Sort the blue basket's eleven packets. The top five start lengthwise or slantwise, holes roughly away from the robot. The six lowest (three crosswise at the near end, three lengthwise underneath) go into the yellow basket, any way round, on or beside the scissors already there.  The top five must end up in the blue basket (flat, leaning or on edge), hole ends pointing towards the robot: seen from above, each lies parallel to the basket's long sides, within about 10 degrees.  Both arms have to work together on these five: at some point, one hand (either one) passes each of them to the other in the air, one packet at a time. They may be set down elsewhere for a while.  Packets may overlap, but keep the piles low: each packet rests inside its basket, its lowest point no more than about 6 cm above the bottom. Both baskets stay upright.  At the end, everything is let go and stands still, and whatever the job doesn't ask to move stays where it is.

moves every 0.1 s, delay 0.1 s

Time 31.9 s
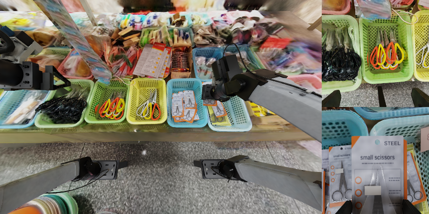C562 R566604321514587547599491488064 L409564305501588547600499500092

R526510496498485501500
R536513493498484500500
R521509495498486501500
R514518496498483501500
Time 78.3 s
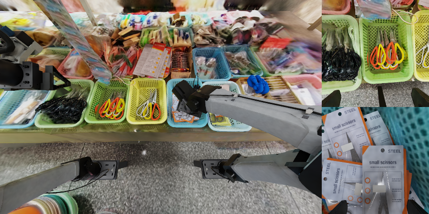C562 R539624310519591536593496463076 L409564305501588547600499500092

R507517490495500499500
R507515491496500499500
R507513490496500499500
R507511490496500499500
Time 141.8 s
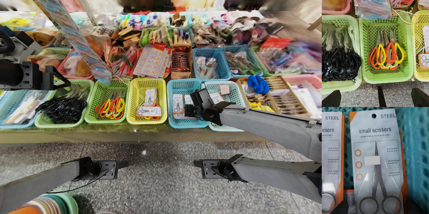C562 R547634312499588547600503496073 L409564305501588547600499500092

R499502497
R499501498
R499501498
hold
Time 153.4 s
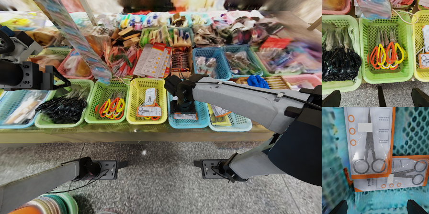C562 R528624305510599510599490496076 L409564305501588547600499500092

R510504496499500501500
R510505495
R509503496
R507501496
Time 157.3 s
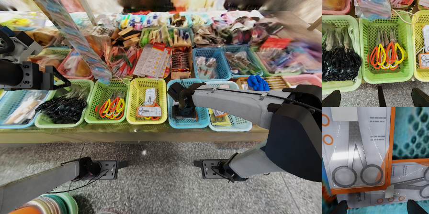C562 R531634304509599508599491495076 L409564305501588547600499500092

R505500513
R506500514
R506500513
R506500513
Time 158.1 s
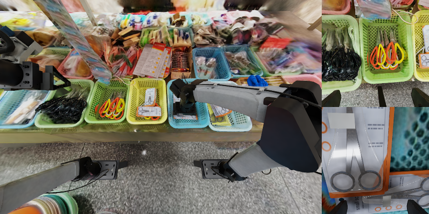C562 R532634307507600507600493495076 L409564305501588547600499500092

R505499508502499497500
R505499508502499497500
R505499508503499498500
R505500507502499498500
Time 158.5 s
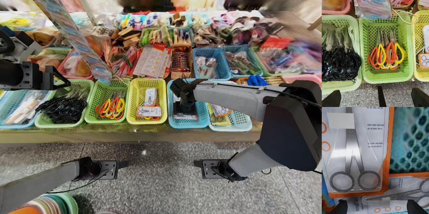C562 R533634308507599507600493495076 L409564305501588547600499500092

R504500506502499498500
R503500504
R502500502
R501500502
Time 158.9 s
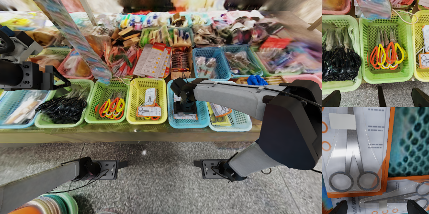C562 R533634309509599508600492496076 L409564305501588547600499500092

hold
hold
hold
hold
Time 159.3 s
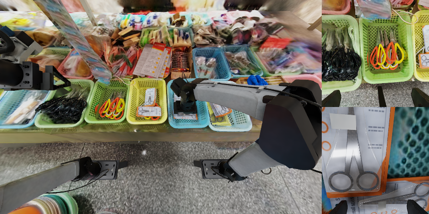C562 R534634310509599509600491496076 L409564305501588547600499500092

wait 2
R499495499501501501500
R499490499503501502500
R499482500505500503500
R499475500507500504500
R497463504510501505500
R495456507512501506500
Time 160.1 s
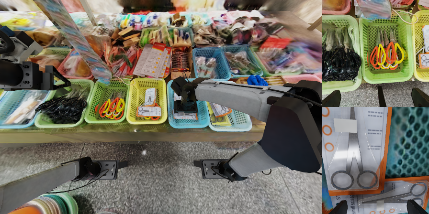C562 R534630311509599514600492495076 L409564305501588547600499500092

R492455521514501506500
R488454534516502506500
R487471535516502506500
R490489527513501505500
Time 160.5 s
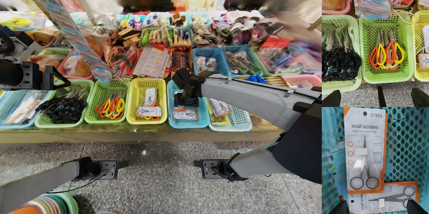C562 R532620321505595530600497493076 L409564305501588547600499500092

R493503515508500503500
R496510508504500502500
R499513500
R500514495499500500500
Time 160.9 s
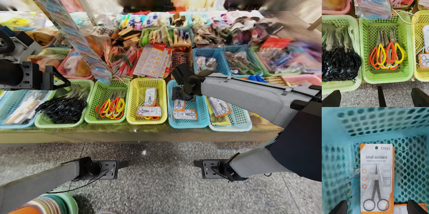C562 R530620328502592540600501491076 L409564305501588547600499500092

R499513494500499501500
R499513494
R499513493499499501500
R499512493499499501500
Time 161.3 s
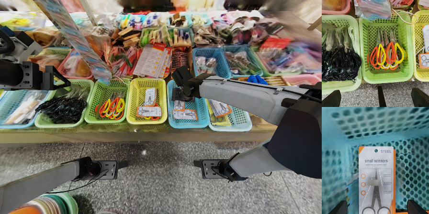C562 R530623329502591542600502490076 L409564305501588547600499500092

R499512493500499501500
R499511493
R499508491
R499506491
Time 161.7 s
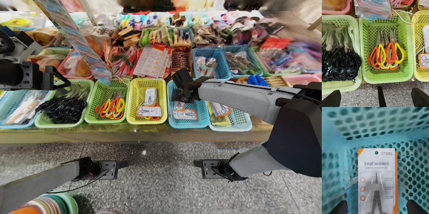C562 R530625330502590544599502490076 L409564305501588547600499500092

R498504491
R498504491
R498504491
R497502493
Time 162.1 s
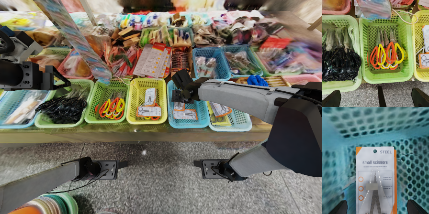C562 R530626329503590543599501490076 L409564305501588547600499500092

R496499496
R496498497
R496498498
R497497498
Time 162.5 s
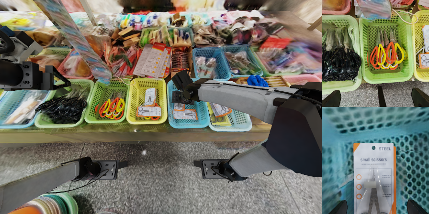C562 R530627328502591542600502490076 L409564305501588547600499500092

R498497499
R499497500
R499497500
R500496500
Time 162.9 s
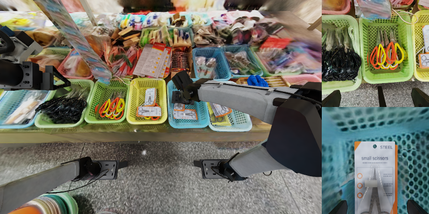C562 R530627328502591542600502491076 L409564305501588547600499500092

R500496501
R500497500
hold
hold
hold
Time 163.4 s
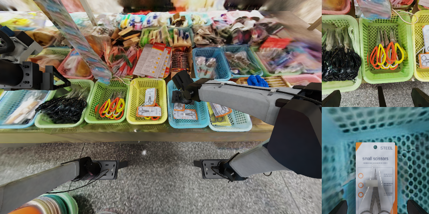C562 R530626328501591542600503491076 L409564305501588547600499500092

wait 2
R500506500
R499510501
R499513501500501501500
R499511501
R500513499
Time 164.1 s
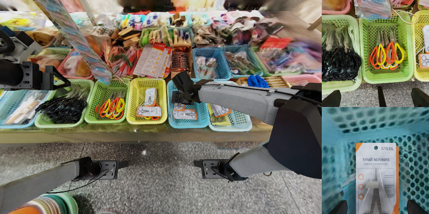C562 R530628328500590544599504491076 L409564305501588547600499500092

R499515500
R499517499
R500517499499501500500
R500519498
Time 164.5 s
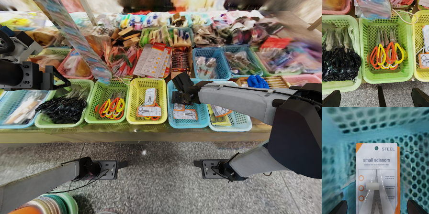C562 R529628329499589545599506491076 L409564305501588547600499500092

R500520498497501499500
R500517498497501499500
R500516499497500499500
R500515498497500499500
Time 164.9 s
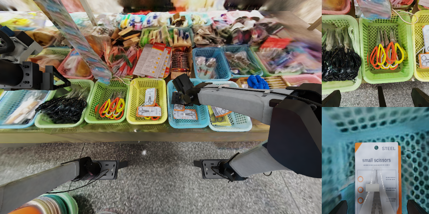C562 R530630329499589546599506490076 L409564305501588547600499500092

R500515498497500499500
R500515498497500498500
R500514499497500498500
R500511499
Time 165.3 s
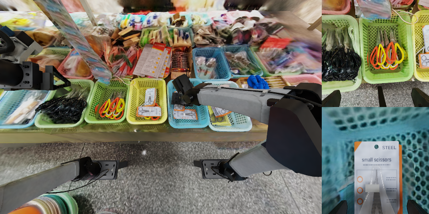C562 R530632328500590544599505490076 L409564305501588547600499500092

R499505500
hold
hold
hold
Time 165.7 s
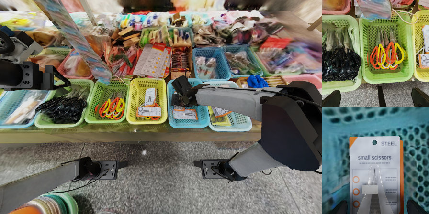C562 R530634328500590543599504490076 L409564305501588547600499500092

hold
R499499501
R499499501
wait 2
R499499501500500500494
R500499501500500500494
R500499501500500500488
R500498501500500500488
R500498501500500500488
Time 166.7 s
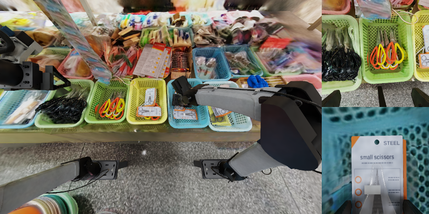C562 R530634328500590543599504490064 L409564305501588547600499500092

R500498501500500501488
R499498501500500501494
R500498501500500500494
R501492501502500501494
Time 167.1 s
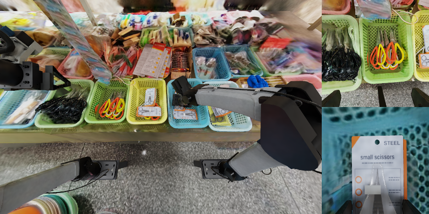C562 R530634328500590543599504490064 L409564305501588547600499500092

R502485501504500502504
R504476501506500503500
R506467501508500504500
R508462499509500504500
R509465496509500504500
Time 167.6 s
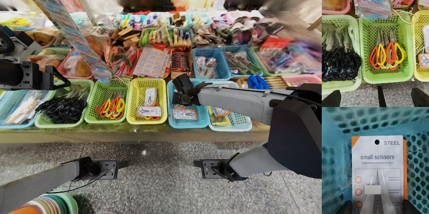C562 R529626329497587549599509491064 L409564305501588547600499500092

R510479494505500502500
R510491494
R509498495
R509500495
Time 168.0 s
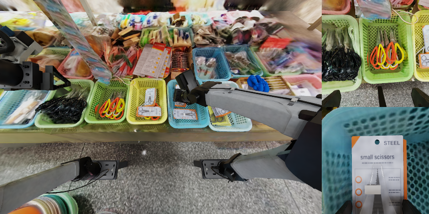C562 R529621329494585553599512491064 L409564305501588547600499500092

R509500495
R509499495
R507498497
R504496499
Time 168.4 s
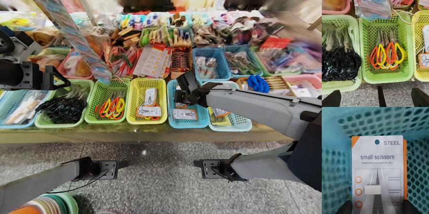C562 R531621328495585552599511491064 L409564305501588547600499500092

R502498500
hold
hold
hold
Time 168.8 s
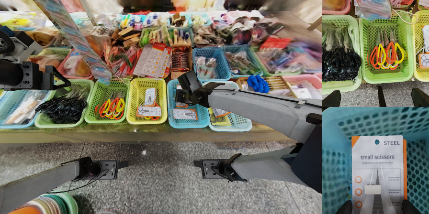C562 R531620328495585553599511491064 L409564305501588547600499500092

R492494501499499499500
R485486502498498498500
R470473506498497498500
R455463513500496499500
R448472513500497499500
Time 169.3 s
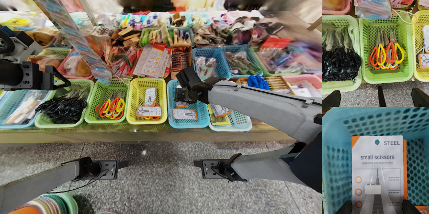C562 R526613327496587549600508495064 L409564305501588547600499500092

R450485512499499498500
R453493511499500498500
R466497509
R465499509500501499500
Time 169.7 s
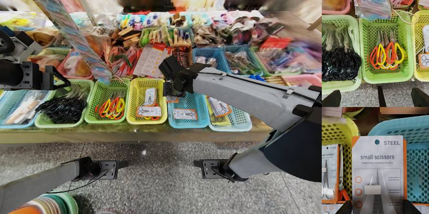C562 R512608330495588547600507498064 L409564305501588547600499500092

R461501509
R451503510500501498500
R462505506
R465512506500501498500
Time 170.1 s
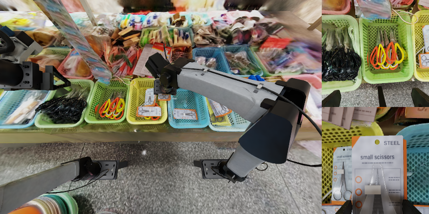C562 R500608331495589545600506500064 L409564305501588547600499500092

R465517507500501498500
R458524508500500497500
R468522503499500497500
R474525502499500497500
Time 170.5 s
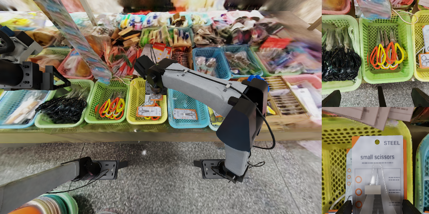C562 R490613333496590544600504501064 L409564305501588547600499500092

R479524503500500497500
R479526504
R481526501499500497500
R482523502
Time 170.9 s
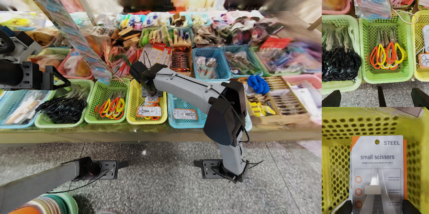C562 R486620334498591542600502502064 L409564305501588547600499500092

R483518502
R485516501
R485516501501500499500
R485515501
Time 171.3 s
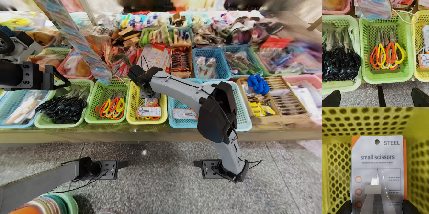C562 R484623334498591541600501502064 L409564305501588547600499500092

R487515501
R488515501
R489515501
R491517499
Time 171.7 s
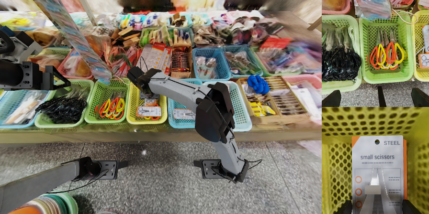C562 R483624335497591542600502502064 L409564305501588547600499500092

R493517498
R494516497
R494516497
R495516497499500497500
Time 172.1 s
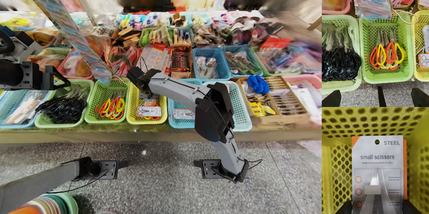C562 R482625335496590542600503502064 L409564305501588547600499500092

R495516497499500497500
R494516497
R494511497
R495502500
R497496501
